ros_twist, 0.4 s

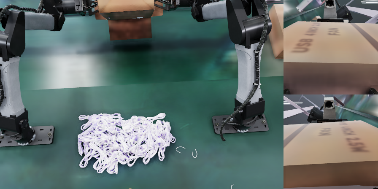R 464 -110 193, 2 100 0, 60 -1 -80, 88. L 463 104 187, 0 -100 1, -60 1 80, 85. Camera -235 -30 809, 43 -1 -90, -6 -100 -2

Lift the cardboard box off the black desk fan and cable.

right_twist: {linear: {x: 0.016, y: 0.000, z: 0.004}, angular: {x: -0.01, y: 0.09, z: 0.00}}
right_gripper: {position: 0.087}
left_twist: {linear: {x: 0.015, y: 0.000, z: 0.004}, angular: {x: 0.02, y: 0.09, z: 0.00}}
left_gripper: {position: 0.086}
